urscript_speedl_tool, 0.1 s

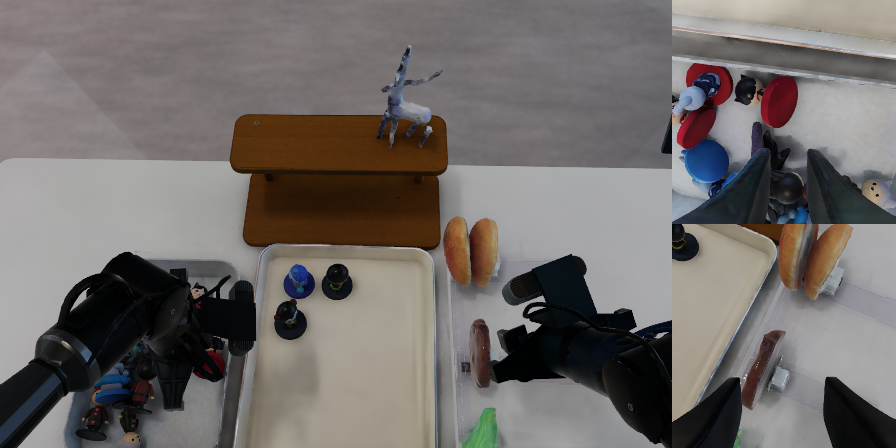R 179 683 280, -21 83 52, 93 1 36, 42. L -205 743 286, -5 99 13, 5 13 -99, 19. Camera 866, -4 85 53, 100 4 0

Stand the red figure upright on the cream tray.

speedl(in_tool([0.000, 0.000, 0.000, 0.00, 0.00, 0.00]), a=5) # right
rq_move(144) # right
speedl(in_tool([-0.072, 0.058, -0.017, 0.08, -0.15, 0.28]), a=5) # left
rq_move(209) # left
